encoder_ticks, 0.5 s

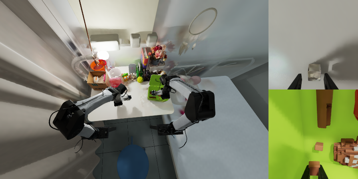R joints 7 105 69 -68 5 -73, 265 -292 46, -23 -11 -97, 96 -18 -20, 15. L joints -38 102 63 -50 0 42, 244 121 30, 2 0 -100, -98 -17 -2, 37. Camera 51 2 730, 41 -3 -91, -4 -100 2
2126,3241,2836,1273,2105,1217,15,1620,3208,2768,1475,2046,2524,37

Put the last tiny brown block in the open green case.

2132,3263,2833,1294,2107,1208,28,1621,3226,2760,1485,2051,2537,37
